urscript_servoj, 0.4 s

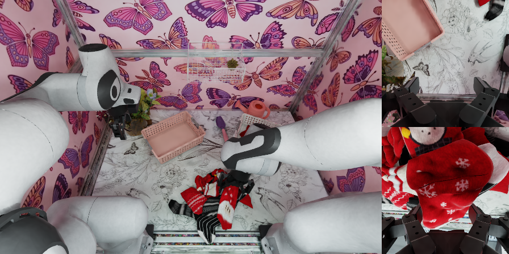R joints 15 -16 26 -171 50 137 -42, 164 -98 98, -36 24 -90, -17 -97 -20, 68. L joints 1 -40 1 -154 1 113 45, 332 316 316, -1 0 -100, -100 -2 1, 85. Camera -136 61 890, 64 1 -77, 1 -100 0
servoj([0.2579, -0.2742, 0.4563, -2.9930, 0.8750, 2.3929, -0.7252]) # right
rq_move(51) # right
servoj([0.0189, -0.6968, 0.0092, -2.6811, 0.0098, 1.9789, 0.7859]) # left
rq_move(0) # left

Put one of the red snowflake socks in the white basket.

servoj([0.2259, -0.5976, 0.3942, -2.9772, 0.7164, 2.0673, -0.5970]) # right
rq_move(171) # right
